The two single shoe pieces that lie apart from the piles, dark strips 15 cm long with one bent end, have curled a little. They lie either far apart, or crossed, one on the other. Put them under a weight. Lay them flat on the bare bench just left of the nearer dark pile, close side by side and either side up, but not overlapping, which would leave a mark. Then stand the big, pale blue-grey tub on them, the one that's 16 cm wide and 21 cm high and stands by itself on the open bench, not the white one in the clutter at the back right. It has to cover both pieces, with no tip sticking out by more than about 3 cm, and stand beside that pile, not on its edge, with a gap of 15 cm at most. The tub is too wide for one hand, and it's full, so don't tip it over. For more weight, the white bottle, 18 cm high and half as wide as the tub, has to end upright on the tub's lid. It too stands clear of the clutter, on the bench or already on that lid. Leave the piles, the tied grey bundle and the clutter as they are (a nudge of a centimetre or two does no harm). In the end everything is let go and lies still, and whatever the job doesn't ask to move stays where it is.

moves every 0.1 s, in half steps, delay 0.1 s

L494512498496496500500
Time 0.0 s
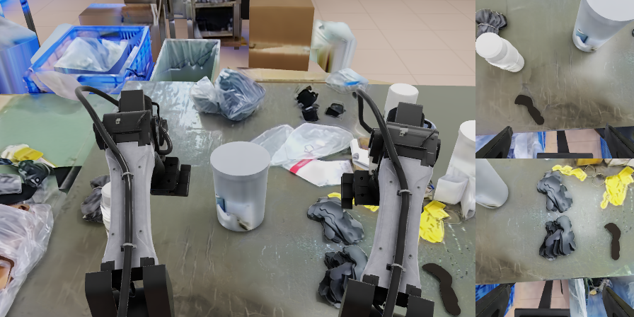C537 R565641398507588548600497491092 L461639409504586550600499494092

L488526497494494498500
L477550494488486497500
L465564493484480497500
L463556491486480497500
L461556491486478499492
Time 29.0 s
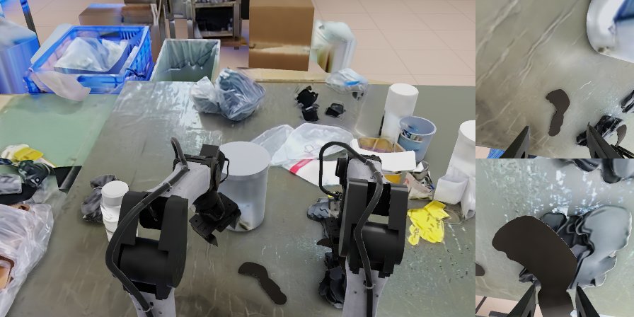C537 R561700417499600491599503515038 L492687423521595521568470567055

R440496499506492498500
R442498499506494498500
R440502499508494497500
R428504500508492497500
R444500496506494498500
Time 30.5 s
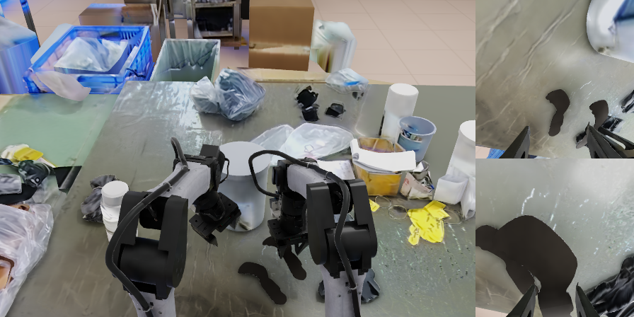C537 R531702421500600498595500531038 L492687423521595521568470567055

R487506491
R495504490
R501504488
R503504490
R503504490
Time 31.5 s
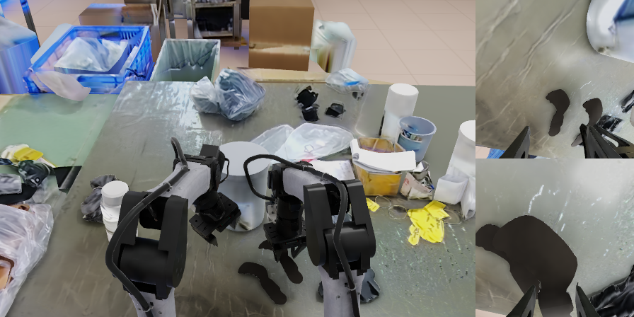C537 R529703420500600499595500532038 L492687423521595521568470567055

hold
hold
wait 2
R504510500
R506518500500502498500
R508530499500504498500
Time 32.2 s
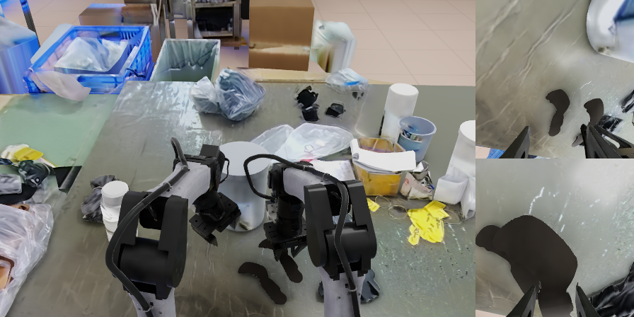C537 R529704420500600500595500531038 L492687423521595521568470567055

R510536499498506498500
R510536497498506498500
R510536497496506498500
R510534497496504498500
R510534497494504498500
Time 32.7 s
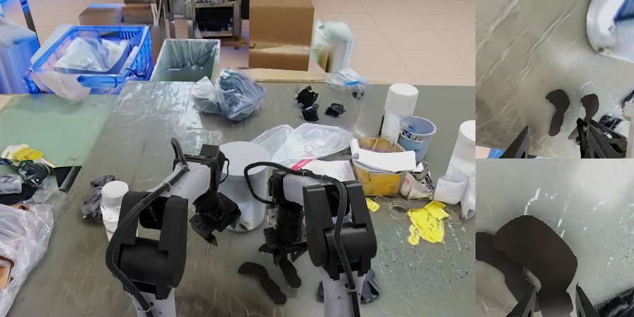C537 R529708420500600502595500530038 L492687423521595521568470567055

R510536495494504498500
R510536495492504499500
R512536495492504499500
R510538495492504499500
R511536493492502499500
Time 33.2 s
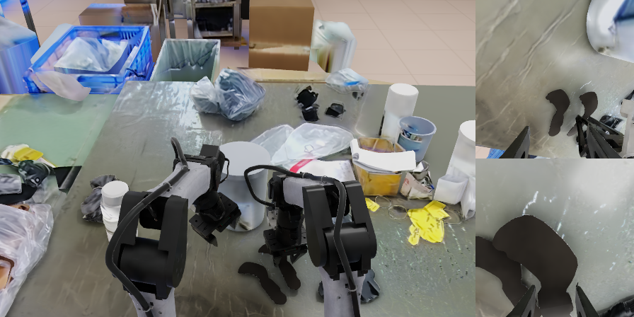C537 R529710420499600504596500529038 L492687423521595521568470567055

R511534493490502497500
R511530493490502497500
R510530495490502499500
R510528495492502499500
R510528495492502499500
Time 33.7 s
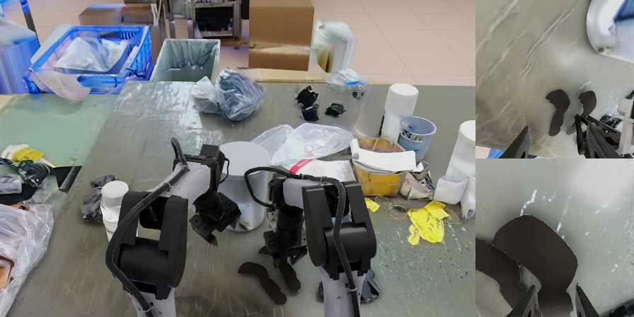C537 R530711420499600503596500529038 L492687423521595521568470567055

R510522497492502499500
R506512498
R502504502
R498496504
R498496504
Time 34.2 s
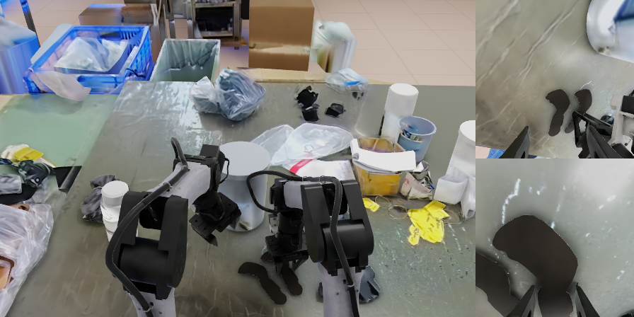C537 R531714419500600499596500528038 L492687423521595521568470567055

R498496504
R498496504
R498496506
R498496506
R498498504
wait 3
R500500500500500500490 L491494507504498498500
L483488513506496496500
R500498500500500500514 L464476531513490493500
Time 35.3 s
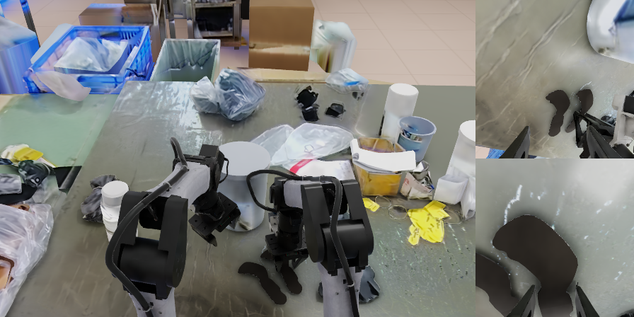C537 R531714420500600500596500528038 L491687424521595521567470568055

L453462542519488490500
R500498500500500500496 L457458540519490490500
R500498500500500500495 L457450545523492488506
R500496500 L458440557529494486506
R500496498 L451432566533492485500
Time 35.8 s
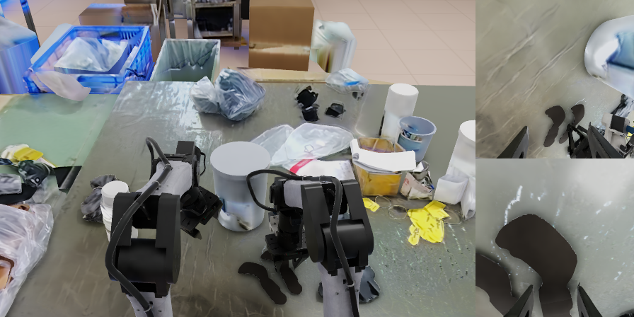C537 R531714420500600500596500528045 L479685431523592532557461573060

L472442548525498490500
R500486500 L476448552525500488500
R500474500 L473452564527498486500
R498464504 L460452579529496484500
R499456510508498503500 L467466585527498482506
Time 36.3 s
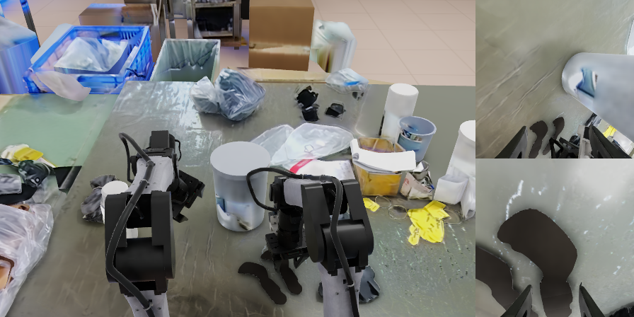C537 R531712419500600497596500528045 L470678443526584547548446569060

R499450514514498505500 L477474588524500478506
R499442514517498507500 L483478588524502476500
R500442520523496512506 L493482589524504474500
R498450528529494516506 L501486592524506472500
R496460528531492518500 L507490592522508470500
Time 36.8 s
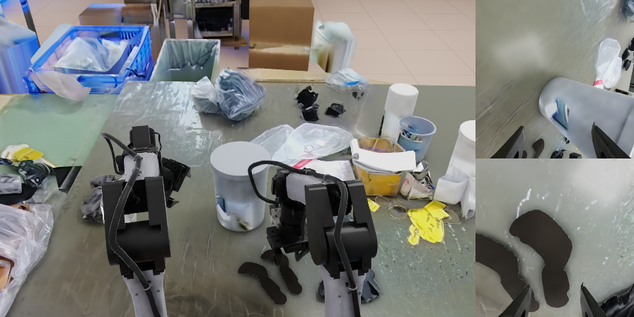C537 R531707422498600503596501528049 L464678459534574559540432562065

R495476516528490520505 L515494589520510468506
R495486510526488520505 L521496587520510468506
R495488508526488520500 L524494578520512468500
R491486511528486520505 L530498576520514468500
R489482515530486522505 L536500577519518466500
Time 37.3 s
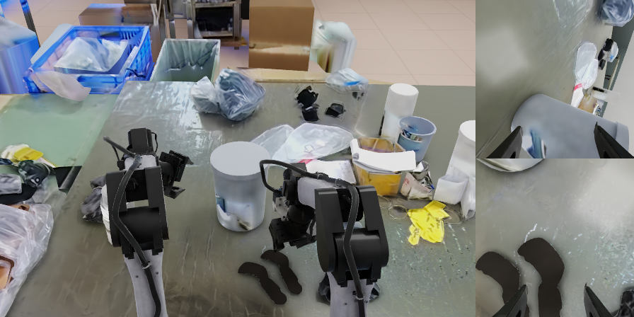C537 R531705430486596525594505534057 L466683478548557566529418550071

R491484511526486520500 L535500565518516471500
R491484513528486522505 L543502563518520469506
R487482519534484523505 L549500566521524466506
R489482509526486520500 L546494551516522473500
R487480509526484520505 L549502536514526471500
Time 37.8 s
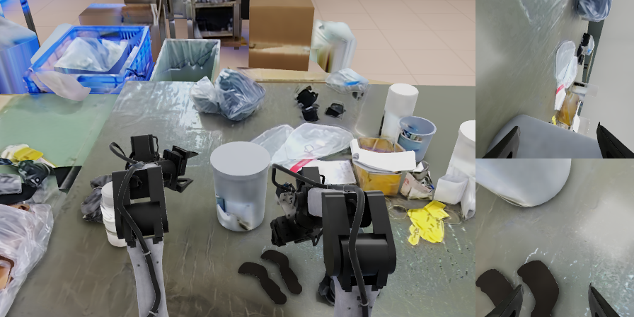C537 R530704436474587541591509540064 L469687492560540569518409536076

R485478519534484523505 L551494538520532470500
R486476527538482527507 L555492534524538468505
R484478521536480527505 L554504518520542468505
R482480522536478527507 L552506496518546473500
R479490518534478527505 L547508484514548475500
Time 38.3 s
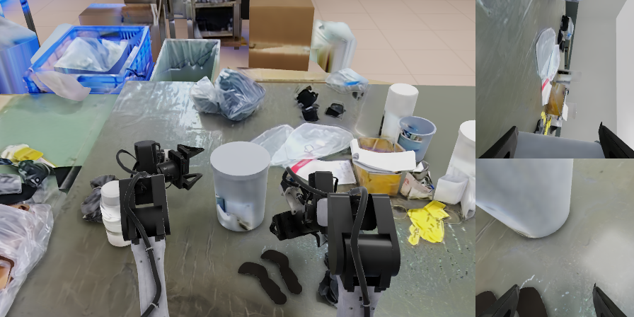C537 R530699448458566562586508550075 L476689501578514561506401515080

R481502514528476528507 L550500476511546481500
R481512510524476526500 L554488474507540487500
R483508509526474526507 L562472477506532494500
R483504507528474526500 L565460483508526497500
R482502503526472526506 L561462487508520499500
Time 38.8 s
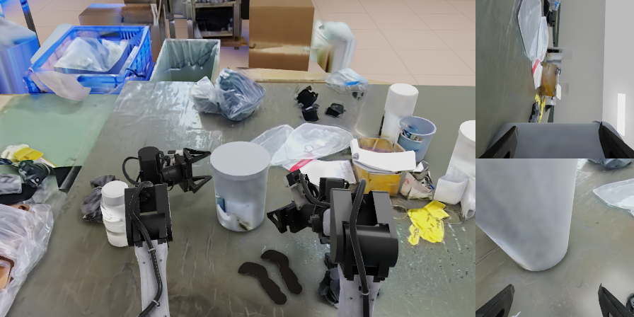C537 R528695458442539572579502562086 L482689498589504546500400508080

R480504498522472526500 L551466490508516499500
R471500490516472523500 L532472493506512500500
R467494487510474519500 L520472496506508502500
R473490486505482514500 L512474499508506501500
R473486488505486508500 L510474499508506501500
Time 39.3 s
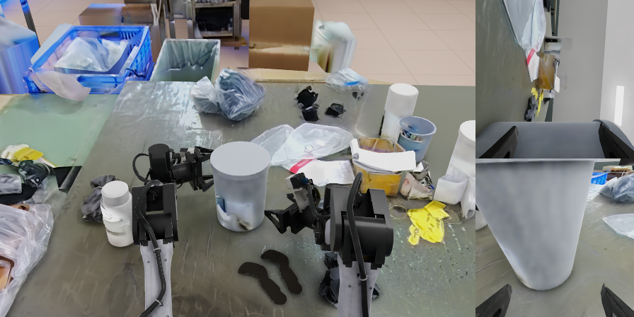C537 R525694459429521568569501572090 L488688496591503541499400510080

R473486490502488506500 L510472499510506501500
R475486492502490504500 L510472499510504501500
R473482492504490504500 L510480499508504501500
R471482492504492502500 L508488499
R469480492504492502500 L504490500
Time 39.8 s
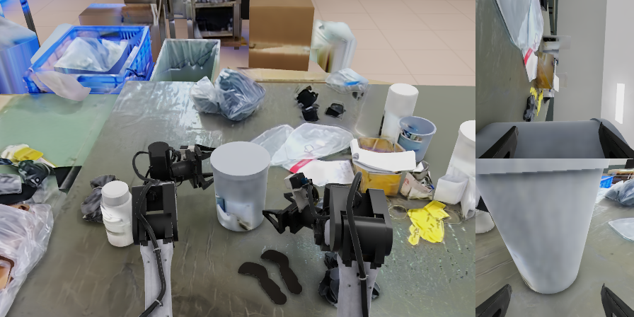C537 R523693459427520566567501574090 L488685497592502540500400506080

R469478494506492502500 L502496500
R477478494506492502500
R482478495506494502500
R486478497506496502500
R486478497506496502500
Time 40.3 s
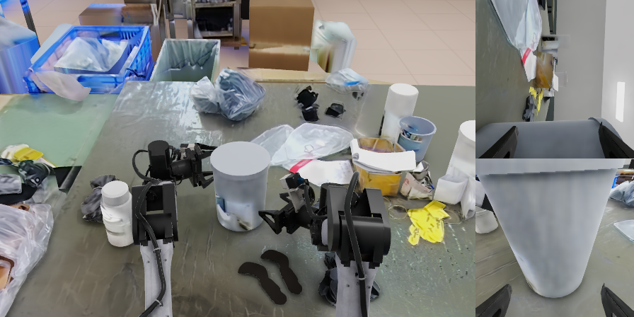C537 R521693458426520565566501575090 L489685497592502539500400505080

R486478497506496502500
R486478495504496502500
R488482495
R494482496
R498482498
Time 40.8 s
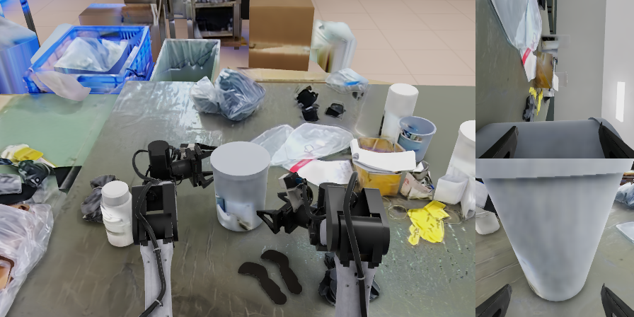C537 R520692458425519564565501576090 L489685497592502539500400505080

R500484498
R500488498
R500496500
hold
hold
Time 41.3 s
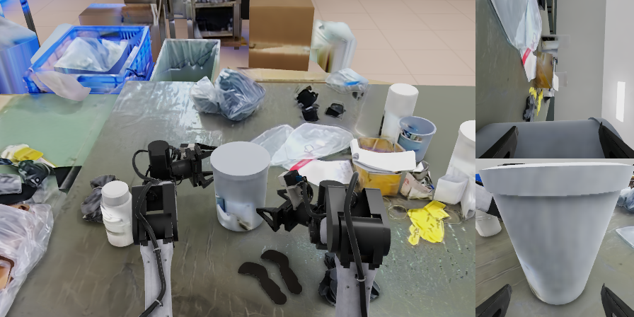C537 R519690458425518564565500576090 L489685497592502539500400505080

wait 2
R496500504 L504488496
R493496509 L509478489502498500500
R481488520 L518480476
R474482528 L527482466
R472484532 L539482457498504500500
R476490532496506498500 L546484452496510500500
R484494527498508496500 L556484445498522500500
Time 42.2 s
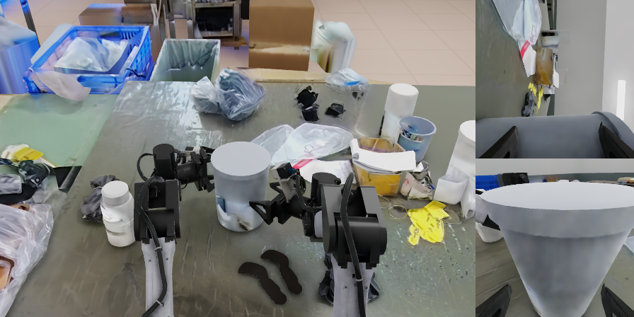C537 R515685462424517563564499577090 L493685492592503540501400505080

R476488522504506498500 L575484430498536498500
R473476516508504497500 L582480423500544498500
R473466512508504497500 L590476415500550500500
R478462506508504497500 L591468411500550502500
R482458497510504497500 L591460405500550502500
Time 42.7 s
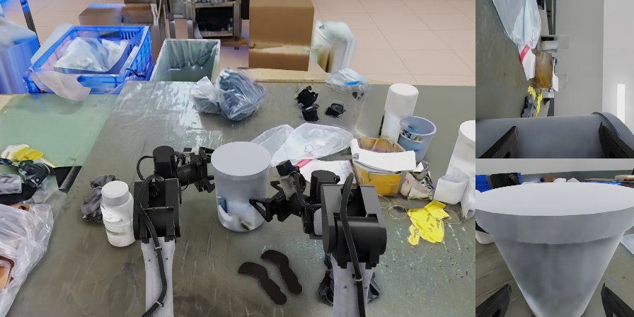C537 R515685462424518563564501577090 L492685492590502543500400505080

R491456483510504497500 L596456390502552502500
R491460487510504497500 L596458394504554500500
R498462478512504497500 L599458386504554500500
R497466486512504497500 L598466394500554502500
R498466480510504497500 L599466386498554502500
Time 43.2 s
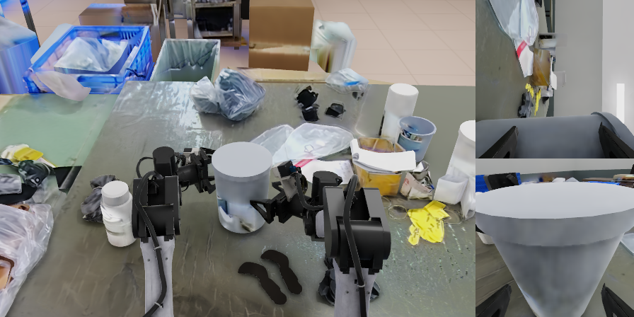C537 R516683457425518564565501576091 L494683487591502542499400506080

R495466490512502497500 L592462396504552502500
R495464486512502497500 L592458390506552502500
R497466490512502497500 L592460394504554502500
R497462488510502497500 L594456392504554502500
R497458488510502497500 L592450392504554502500
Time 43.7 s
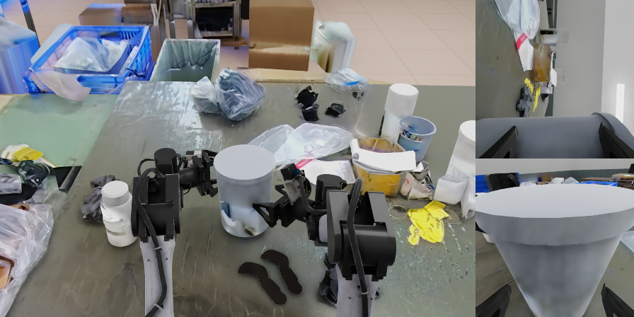C537 R517681453426518565566501575091 L495681484591502542500400506080

R495454488510502497500 L590448391504554502500
R495456490510502497500 L590448393504554502500
R496462494510500497500 L588456395504552500500
R494468496508500497500 L586464399502552500500
R492476501508500497500 L587472403500552500500
